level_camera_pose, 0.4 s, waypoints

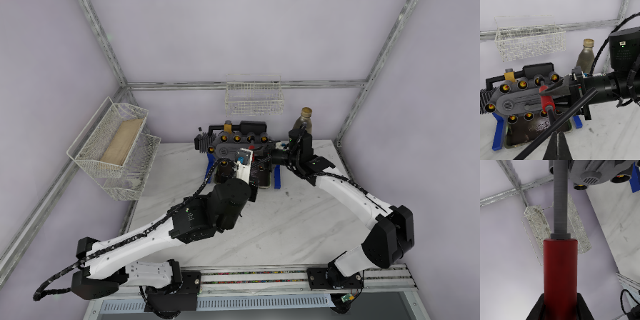R 42 548 482, -90 27 35, 13 92 -38, 24. L 24 461 348, 33 22 92, 94 1 -34, 0. Camera 881, 0 77 64, 100 0 0
R510637370410527535513592462024 L506615337533522592594501466000

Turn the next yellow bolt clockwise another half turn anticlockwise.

R510637368409528532513590459000 L505616337532523592594503467000
